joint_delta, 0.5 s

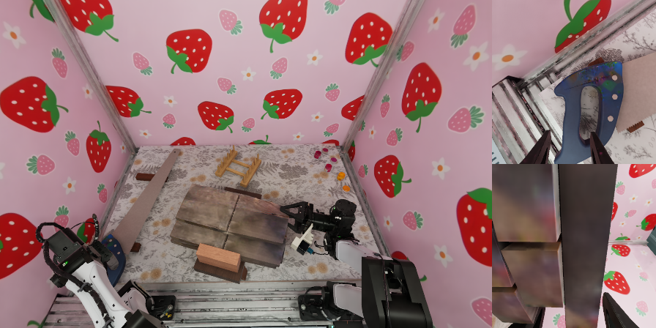R joints -3 73 17 48 -80 -97, 240 -154 202, 24 97 0, 0 0 100, 58. L joints 52 41 35 -51 -3 -1, 114 466 125, 29 44 -85, 81 -59 -3, 39. Camera -122 -29 871, 66 0 -75, 0 -100 0

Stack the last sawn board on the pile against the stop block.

R484625623461488501501 L500500500500500500501
